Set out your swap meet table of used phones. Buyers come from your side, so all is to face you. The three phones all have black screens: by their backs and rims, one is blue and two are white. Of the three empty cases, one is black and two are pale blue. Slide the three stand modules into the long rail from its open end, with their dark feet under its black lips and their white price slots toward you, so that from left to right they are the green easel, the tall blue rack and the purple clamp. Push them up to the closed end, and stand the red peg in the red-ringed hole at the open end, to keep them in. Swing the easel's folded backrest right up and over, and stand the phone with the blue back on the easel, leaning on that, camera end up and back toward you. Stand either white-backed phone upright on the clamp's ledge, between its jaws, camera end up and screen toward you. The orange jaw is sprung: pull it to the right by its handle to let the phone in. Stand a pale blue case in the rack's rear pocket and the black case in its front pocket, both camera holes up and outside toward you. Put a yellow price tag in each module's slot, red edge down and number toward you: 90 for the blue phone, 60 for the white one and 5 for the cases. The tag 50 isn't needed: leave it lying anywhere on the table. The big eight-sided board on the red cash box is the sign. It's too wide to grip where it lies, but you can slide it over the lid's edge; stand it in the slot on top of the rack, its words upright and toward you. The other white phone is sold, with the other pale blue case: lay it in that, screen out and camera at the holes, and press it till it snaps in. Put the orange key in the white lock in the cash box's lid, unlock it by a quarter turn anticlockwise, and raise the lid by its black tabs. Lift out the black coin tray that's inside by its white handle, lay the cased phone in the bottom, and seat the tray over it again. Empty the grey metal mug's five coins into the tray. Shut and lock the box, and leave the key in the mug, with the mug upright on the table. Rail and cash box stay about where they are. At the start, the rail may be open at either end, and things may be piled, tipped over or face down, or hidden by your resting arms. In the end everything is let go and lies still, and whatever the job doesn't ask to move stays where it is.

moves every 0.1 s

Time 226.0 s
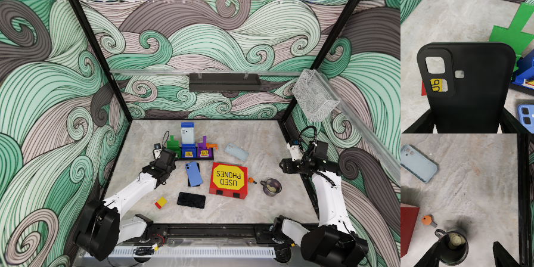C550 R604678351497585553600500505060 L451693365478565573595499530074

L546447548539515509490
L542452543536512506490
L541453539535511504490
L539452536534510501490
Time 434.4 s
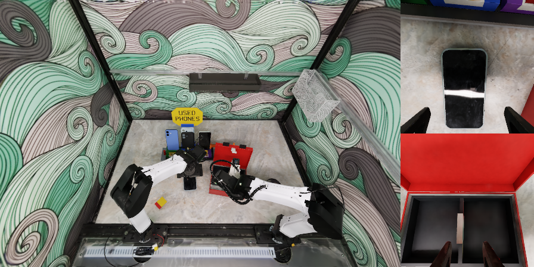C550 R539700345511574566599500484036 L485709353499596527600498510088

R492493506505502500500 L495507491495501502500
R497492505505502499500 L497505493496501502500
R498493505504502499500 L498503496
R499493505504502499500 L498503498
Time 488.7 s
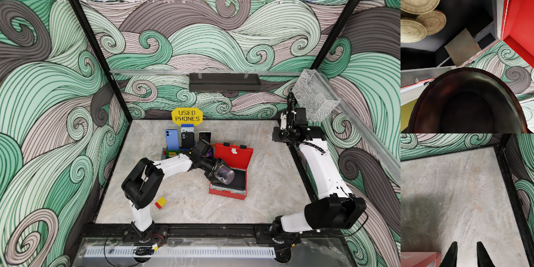C550 R594657379511579561598500482023 L533692342584549478548449571077

L500499492495504496490
L501496494497503496490
L501496496498502497490
L501498498
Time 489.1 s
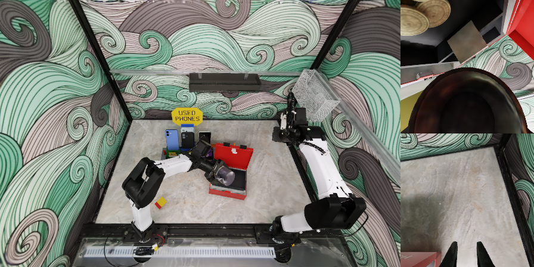C550 R594657379511579561598500482023 L533691340585545474548450572077

hold
hold
hold
hold
L497501497505499509490
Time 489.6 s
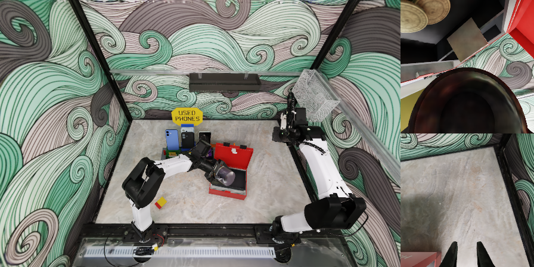C550 R594657379511579561598500482023 L533691340585545474548450572077

L493502494509498517490
L495489496520500517490
L500470498530504513490
L498461506540510502490
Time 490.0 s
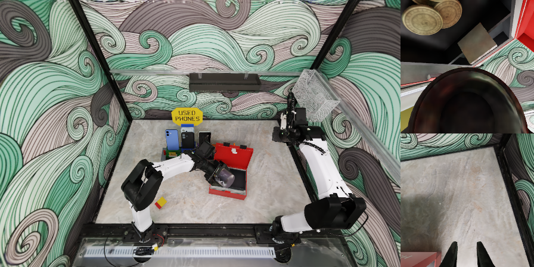C550 R594657379511579561598500482023 L533691338578559478557448564077

L493461513546515493490
L484477514546517490490
L478491515546518490490
L474500514545518492490
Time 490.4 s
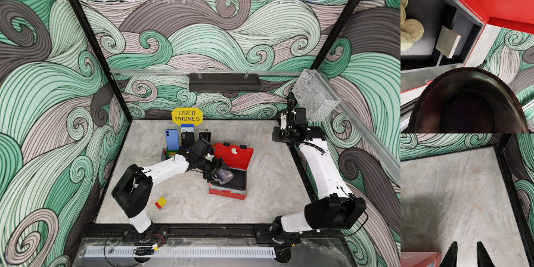C550 R594657379511579561598500482023 L528687340580558486559425530077

L475498514546519492490
L478493513548519492490
L479491512549520491490
L479491512549520492490
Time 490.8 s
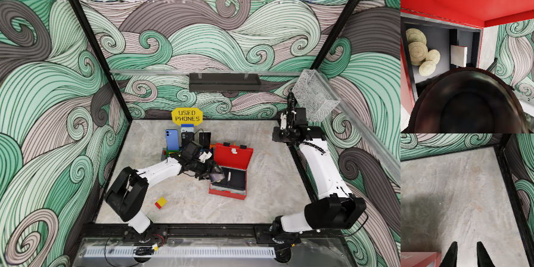C550 R594657379511579561598500482023 L520691342581558493557418492077

L479492513548520493490
L479492512548520494490
L479492511548520495490
L479492511549520495490
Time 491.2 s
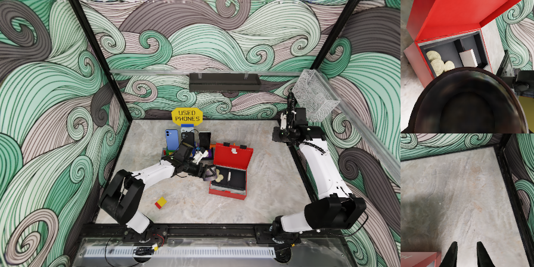C550 R594657379511579561598500482023 L511694345583556500550427454077

L479492511549520496490
L480493512549520498490
L480493511550519499490
L481494511550519500490
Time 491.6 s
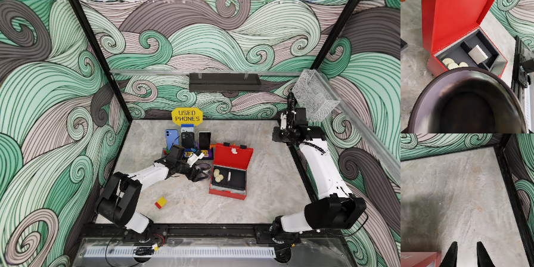C550 R594657379511579561598500482023 L504697348584554507539450422077

L480495511549518500490
L482496512545516500490
L484498512541514500490
L488499511535512500490
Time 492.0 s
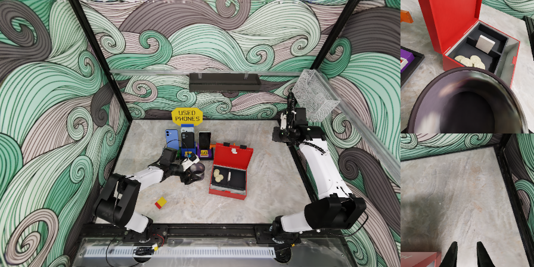C550 R594657379511579561598500482023 L497700350584552514528480406077

L491500510530509500490
L495506509523506499490
L497513508516504499490
L499518507510503500490
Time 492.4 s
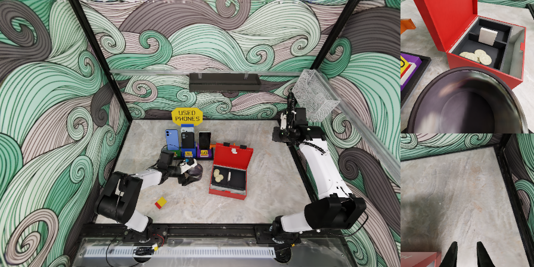C550 R594657379511579561598500482023 L494705351585549518523495403077

L501518506508502500490
L501515505507501499490
L501514504507501499490
L501512504506501499490
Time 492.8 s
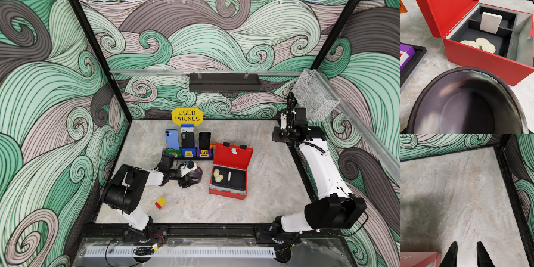C550 R594657379511579561598500482023 L494712351585549517523495403077

L501511505506501499490
L501510503505501500490
L500511500503501500490
L500506501503501500490
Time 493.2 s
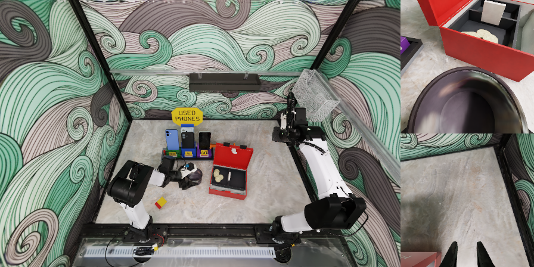C550 R594657379511579561598500482023 L494717351585549517522495403077

L500502502504501500490
L500501501503500501490
hold
hold
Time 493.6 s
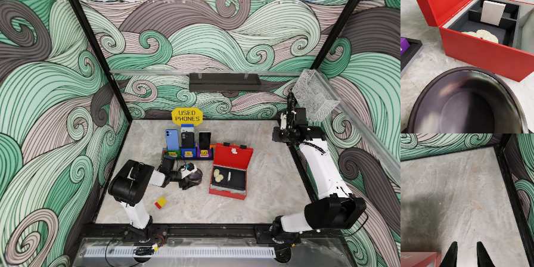C550 R594657379511579561598500482023 L494717351586549517522495403077

hold
hold
L499501502
L499501502
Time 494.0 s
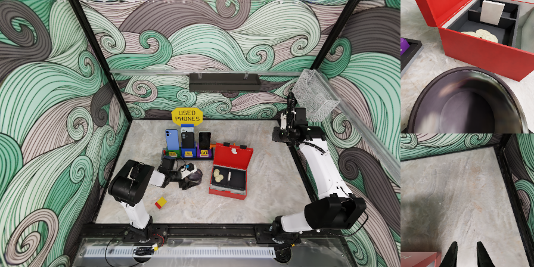C550 R594657379511579561598500482023 L494717351586549517522496402077

L499500502501500501517
L499500502501500501517
L499500502501499501515
hold
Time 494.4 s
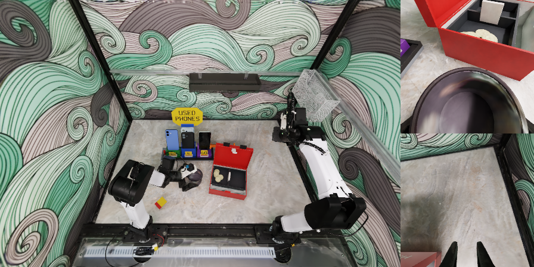C550 R594657379511579561598500482023 L494717351586549518521498402092

hold
hold
hold
hold
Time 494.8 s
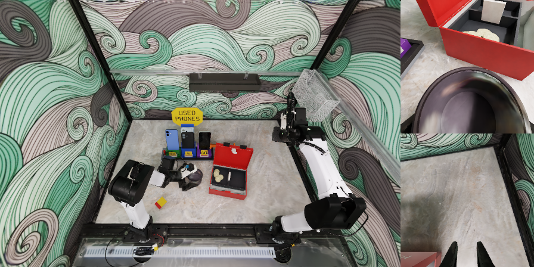C550 R594657379511579561598500482023 L494717351585549518522498402092

hold
hold
R489504490494503502500 L494496494497501500500
R478508480488505503500 L488493489494502501500
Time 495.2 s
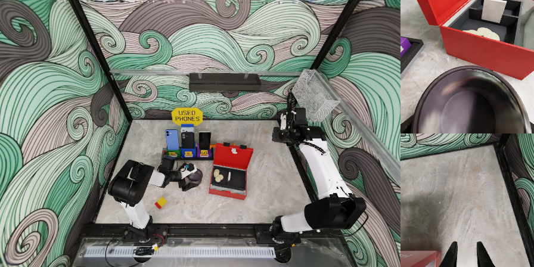C550 R593658378511580558598500481023 L493717351585550518523497403092

R477508478487506503500 L487491487494502501500
R471504481488506502510 L489489487495503499500
R469504484488507502510 L492488487496504498500
R464504484488507501506 L492487488497504498500
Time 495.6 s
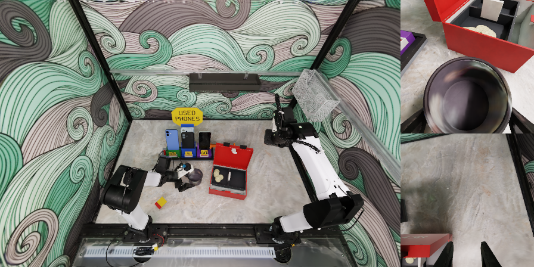C550 R581658372509586549598501480032 L489714349583552518524495403092

R472503487490506501500 L494488491498504498500
R474504489492506500508 L495486492498504497500
R471504490493506500508 L495485493498504497500
R464504492493504499505 L494483494499503497500
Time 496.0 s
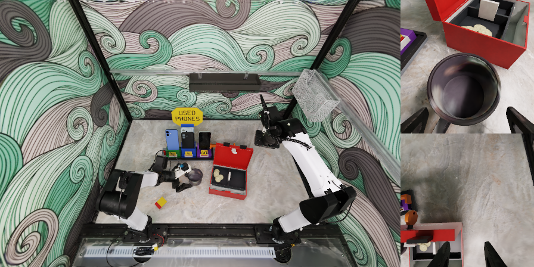C550 R570658369508590543598501479040 L486712348583553517524494403092

R469503494494503500500 L496484495499503496500
R471505495495503499507 L494483494498503497500
R470506495495502499507 L491482494497502498500
R476505497496502499500 L492482495498501498500
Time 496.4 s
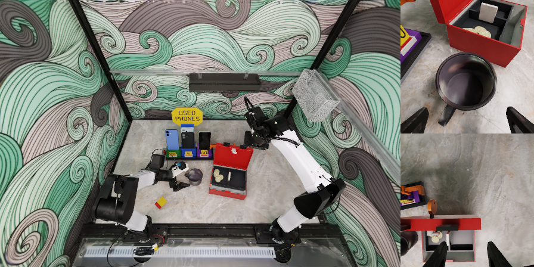C550 R558659367506592540598502480047 L482709348582554518525494403092

R477505500497500499500 L486478492496497500500
R483504501499500499500 L480477489494493502500
R490503502 L473472489493488504500
R495502503 L469472489493486506500
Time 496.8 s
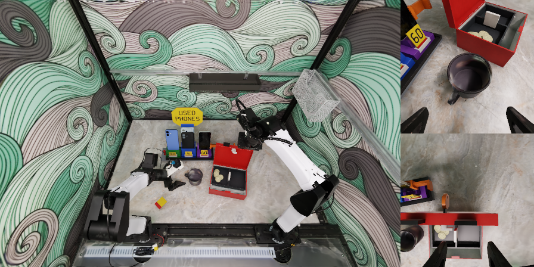C550 R553660366505592539598502482047 L475700347579556526534495406092

R498502504 L468474487491484507500
R500502504 L467477486489484507500
R500502504 L465479486488482507500
R500502504 L462480486488481508500
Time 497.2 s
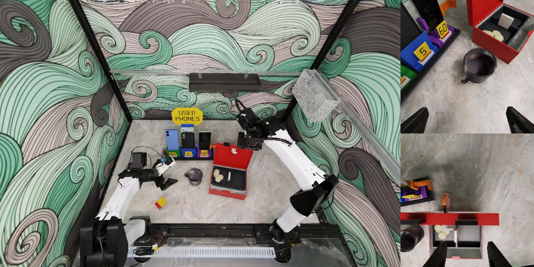C550 R552660366505592539598502482047 L464691345569562538551496414092

R499501504 L473488488490486506500
R500500502 L473489489491486505500
L470489492492485505500
L468487496495485505500
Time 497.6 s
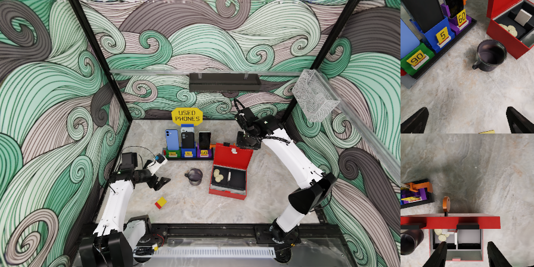C550 R552660368507592539598501481047 L454687344558568546565496424092

L473486498497488505500
L479491496497490504500
L481494495496491503500
L480494495496490503500
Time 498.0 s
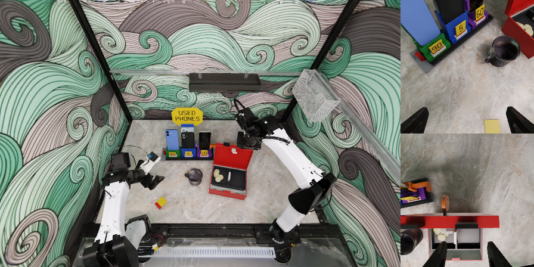C550 R552661367507592538598500481047 L447684343549571551574498433092

L480493495496490504500
L480494495496490504500
L481495495496491504500
L486496496497493502500
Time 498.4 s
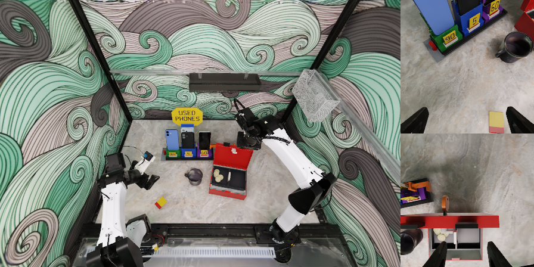C550 R552660367507592538598500481047 L441683343540574554580499440092

L488496496497494502500
L489496497497495501500
L489495497498494502500
L490495498498495501500
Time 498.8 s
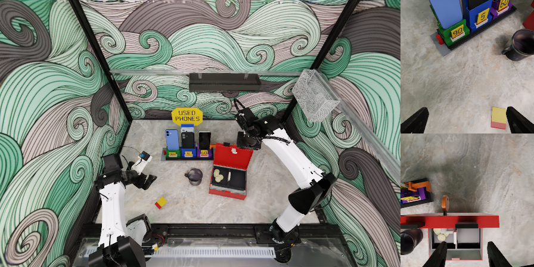C550 R552660367507592538598500481047 L437683342536576555584500445092

L491495498498495501500
L490494499499495501500
L491494500499496501500
L494495500499497500500
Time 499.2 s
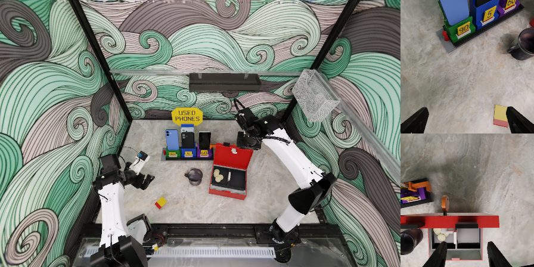C550 R552660367507592538598500481047 L434683342532576556586501449092

L497495499
L498496499
L499496499
L499496500
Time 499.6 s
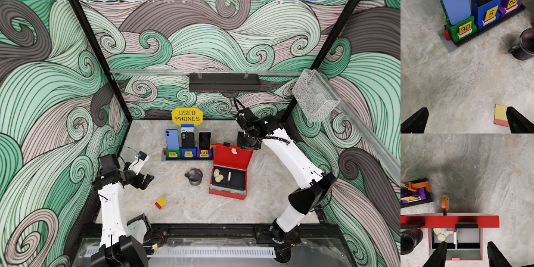C550 R552660367507592538598500481047 L434682342532576556586501449092

L499496500
L499497500
hold
hold
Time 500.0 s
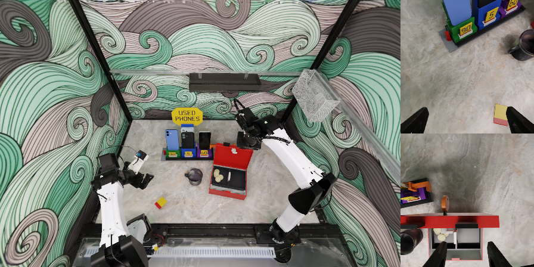C550 R552660367507592538598500481047 L434681342532577556586501450092

hold
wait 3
R499507506
R499512511502499501500
R498515513
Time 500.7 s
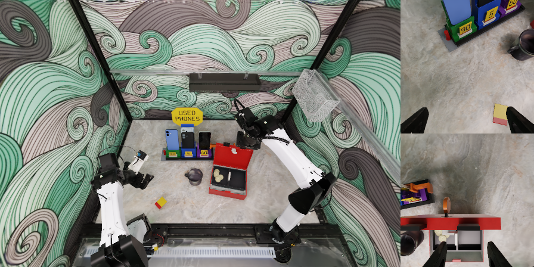C550 R552661368507592539598501481047 L434682342532577555586500450092

R499519511
R500516509
R502516508
R503512506
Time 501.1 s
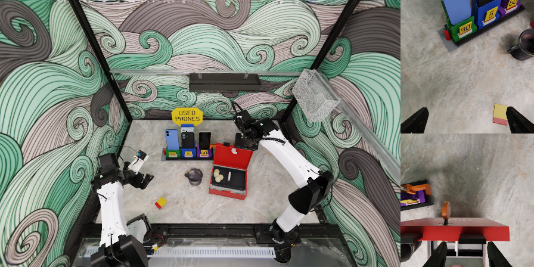C550 R551666370507592539598501482047 L434682342532577555586500450092

R503511505500500500500
R503510503
R504512502499500500500
R505513501498500499500
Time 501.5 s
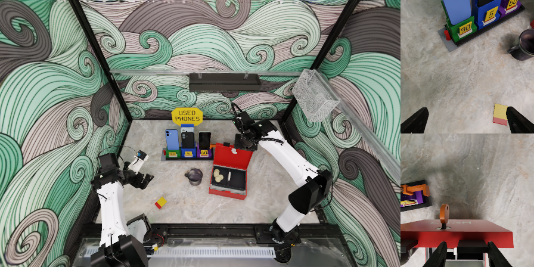C550 R552668371507592539598500482047 L434682342532577555586500450092

R504508501
R503507501
R503506501
R504507501
R504507501
R504507501
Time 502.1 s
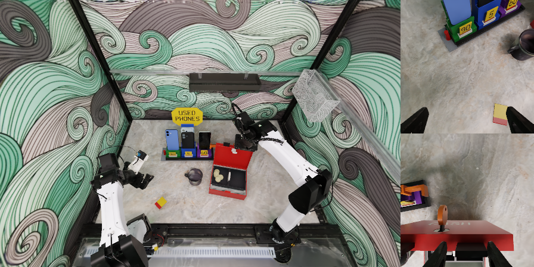C550 R552669371507592539598500482047 L434682342532577555586500450092

R503505500
hold
hold
hold
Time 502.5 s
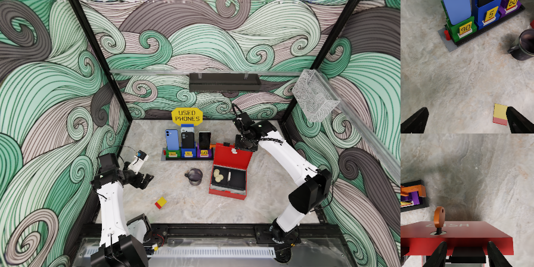C550 R553670371508592538598499482047 L434682342532577555586500450092

hold
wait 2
R500499499499500501495
R500500499499500501495
R500499499500500500494
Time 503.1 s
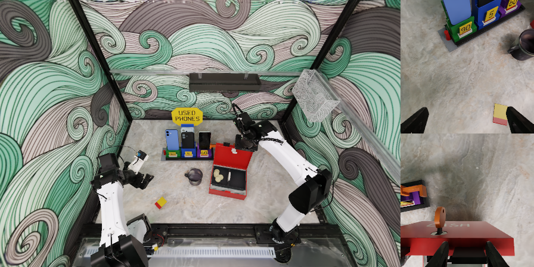C550 R553670371507592538598500482042 L434682342532577555586500450092

R500499499500500500494
R500499499500500500494
R500499499500500500494
R500499499500500500494
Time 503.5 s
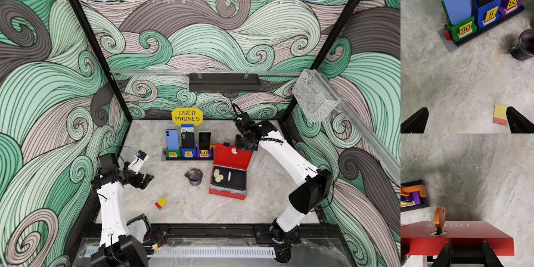C550 R553670371507592538598500482034 L434682342532577555586500450092

R500499499500500500494
R499499499500500500494
R499500499500500500495
R499500500500500500495
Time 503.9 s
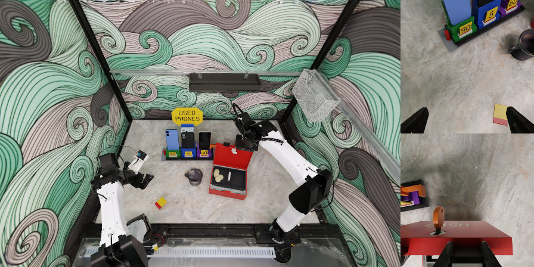C550 R553670371507592538598500482032 L434682342532577555586500450092

R500500500500501500507
hold
hold
hold
R498495491504502500500
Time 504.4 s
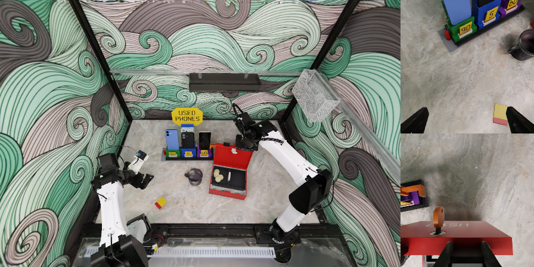C550 R553670371507592538598500482032 L434682342532577555586500450092

R496490481508504500500
R495490471510504499500
R494492466510504500500
R494495467510504500500
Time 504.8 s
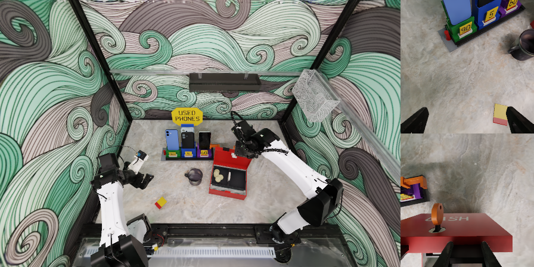C550 R551669362509589545598500481032 L434682342532577555586500450092

R495497470510504500500
R495501471510504500500
R495502471510504500500
R495506471510504500500
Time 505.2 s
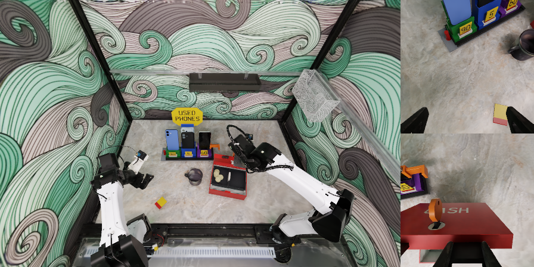C550 R549671351510585552598500481032 L434682342532577555586500450092

R494508472509505501500
R494511473509505501500
R494513474509504501500
R494516475509504502500
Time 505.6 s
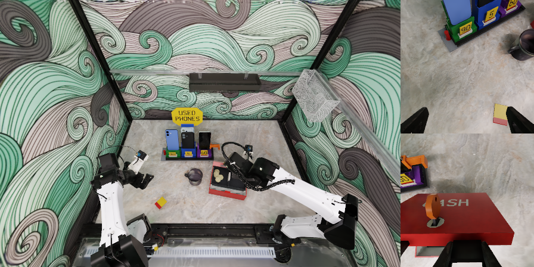C550 R547675341512580559598501480032 L434682342532577555586500450092

R493519476509504502500
R493522477508504502500
R492524479508504503500
R492527480508504504500
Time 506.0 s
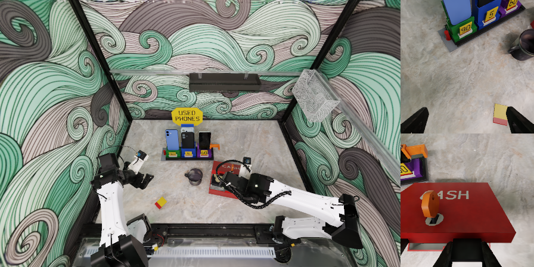C550 R546682333512575565598500481032 L434682342532577555586500450092

R491529482507504504500
R491532484507503504500
R491534485506503503500
R492538486505503503500
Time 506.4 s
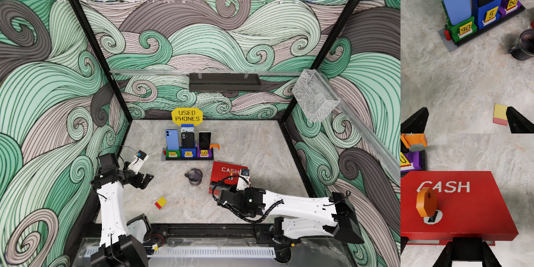C550 R545691327512570570598501482032 L434682342532577555586500450092

R493538489505503502500
R494529494504502503500
R495524497505502502500
R495521499505502502500
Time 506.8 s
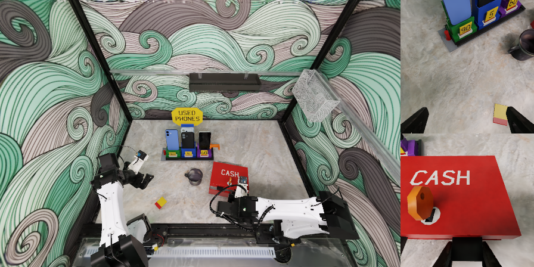C550 R544699324512568572598501482032 L434682342532577555586500450092

R495518499504502501500
R496518500504502501500
R496516501504502501500
R497517501504501501500
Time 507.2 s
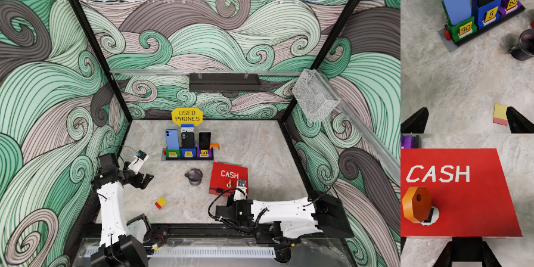C550 R544703323513567573598500482032 L434682342532577555586500450092

R497514501504501501500
R498512501504501501500
R499512501504501499500
R500513501504501499500
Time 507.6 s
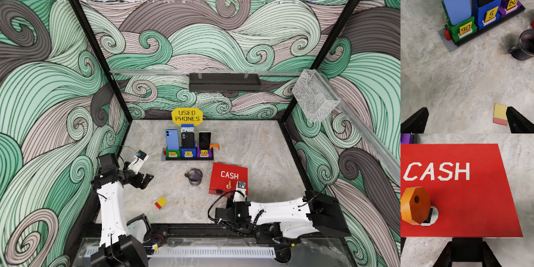C550 R544706323514566574598500481032 L434682342532577555586500450092

R501514501503500498500
R501511501503500498500
R501509501
R501507501
